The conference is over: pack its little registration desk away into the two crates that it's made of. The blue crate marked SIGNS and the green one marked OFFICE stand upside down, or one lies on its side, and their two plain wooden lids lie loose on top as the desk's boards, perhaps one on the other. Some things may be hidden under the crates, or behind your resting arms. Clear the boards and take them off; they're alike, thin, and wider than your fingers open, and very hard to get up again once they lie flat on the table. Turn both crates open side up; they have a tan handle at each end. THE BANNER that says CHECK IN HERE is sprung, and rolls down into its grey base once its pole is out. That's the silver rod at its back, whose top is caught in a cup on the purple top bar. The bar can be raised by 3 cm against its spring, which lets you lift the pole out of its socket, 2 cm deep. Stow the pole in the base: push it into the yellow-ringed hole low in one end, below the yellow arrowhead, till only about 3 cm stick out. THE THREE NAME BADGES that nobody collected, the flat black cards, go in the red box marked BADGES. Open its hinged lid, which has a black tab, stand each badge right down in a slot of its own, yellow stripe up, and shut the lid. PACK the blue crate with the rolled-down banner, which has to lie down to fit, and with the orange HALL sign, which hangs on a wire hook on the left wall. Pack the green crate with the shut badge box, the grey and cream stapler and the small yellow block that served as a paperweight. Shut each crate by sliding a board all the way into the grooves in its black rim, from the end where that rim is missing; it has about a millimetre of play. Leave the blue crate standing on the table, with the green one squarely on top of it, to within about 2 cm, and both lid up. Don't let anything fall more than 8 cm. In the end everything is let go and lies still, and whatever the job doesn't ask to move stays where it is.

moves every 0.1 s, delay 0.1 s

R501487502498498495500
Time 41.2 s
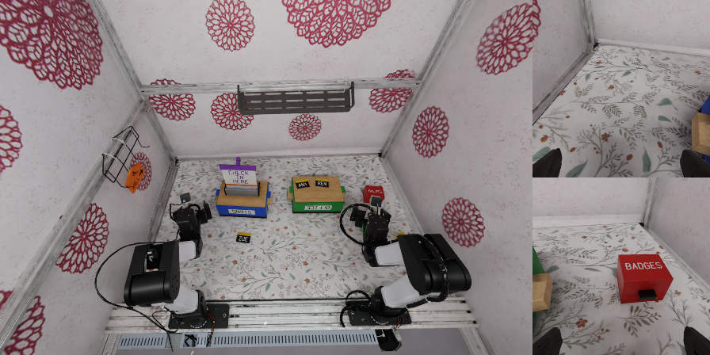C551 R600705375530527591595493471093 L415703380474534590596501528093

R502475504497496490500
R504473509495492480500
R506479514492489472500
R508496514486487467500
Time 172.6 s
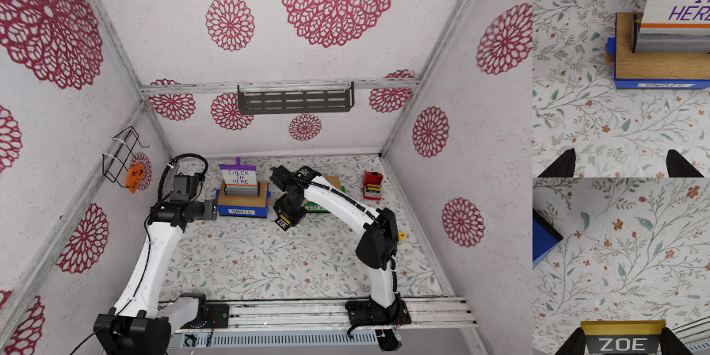C551 R513687352482598501570514430057 L440672356505582557600500492072

R563467525524496491500
R572479531527494488500
R573483537531493487500
R572482542534492486500
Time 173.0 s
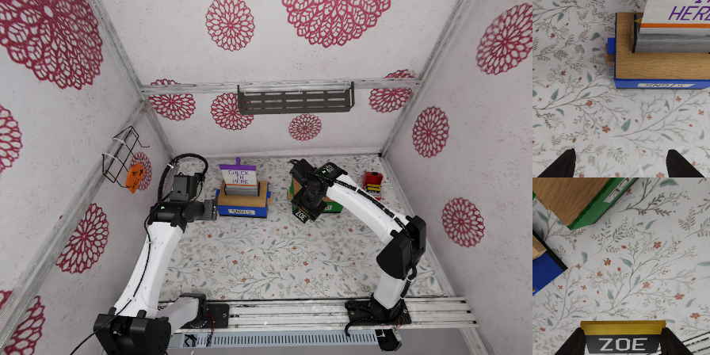C551 R534684358492598518573519435057 L440672356505582557600500492072

R570479545536491486500
R568476548537491486500
R568475549538491485500
R568473550538491484500
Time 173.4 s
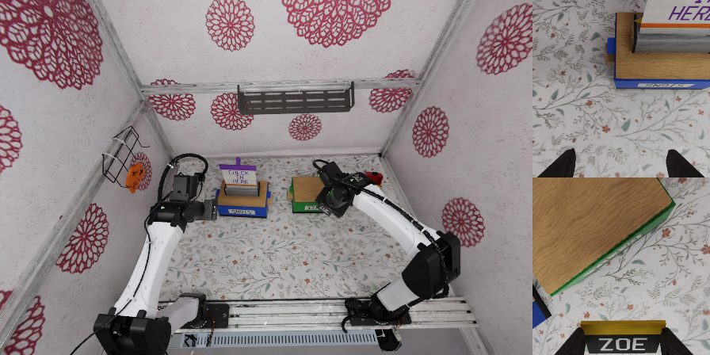C551 R557685367503591542579524444057 L440672356505582557600500492072

R567471550538491483500
R567468551539491483500
R566465551540490483500
R566462551540490482500
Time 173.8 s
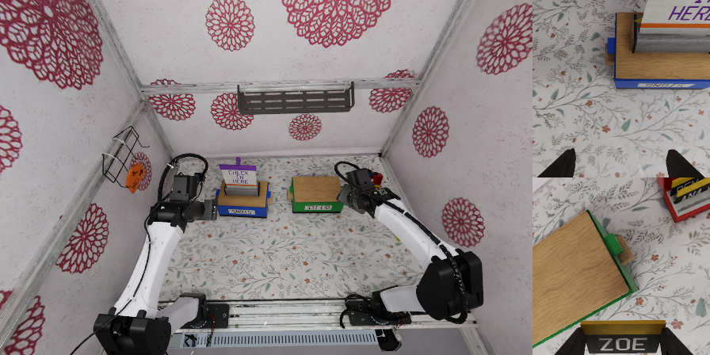C551 R580688376512576563585524454057 L440672356505582557600500492072

R563458551541489482500
R561455551542488481500
R560452550542487481500
R555459547540488481500
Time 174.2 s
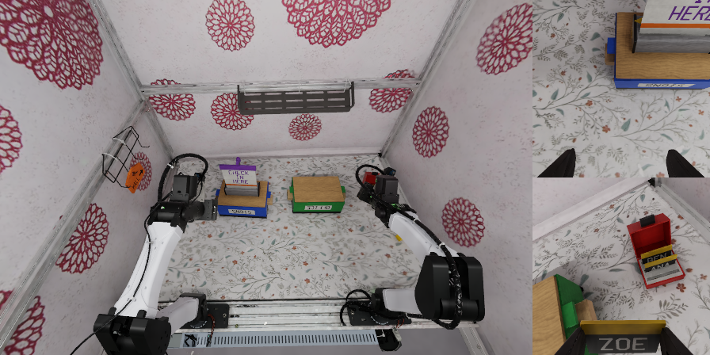C551 R603688387518555581590524464057 L440672356505582557600500492072

R549466543538488481500
R533482534533489483500
R521493526529490485500
R508506518524492487500
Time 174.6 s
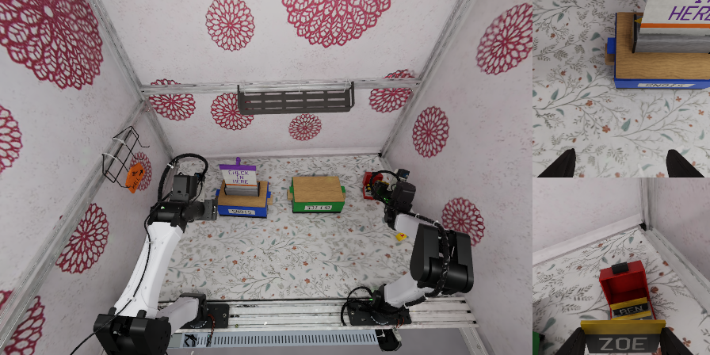C551 R618697396518538591594521472057 L440672356505582557600500492072

R503516514521494489500
R502497511519496491500
R503476509518497492500
R504455510518498492500
